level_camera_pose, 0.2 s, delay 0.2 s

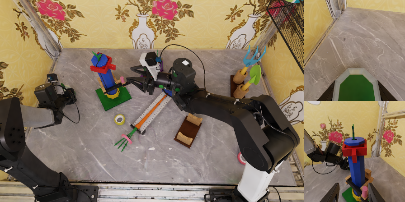R -81 483 380, -97 0 25, 25 1 97, 43. L -429 681 437, -20 54 82, 97 1 22, 56. Camera 726, -2 87 49, 100 2 0
R480621345403500525525501597043 L393670359480554582597501522056

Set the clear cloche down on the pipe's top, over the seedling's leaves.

R480621345403500525525501597044 L396645352478554581597504523052
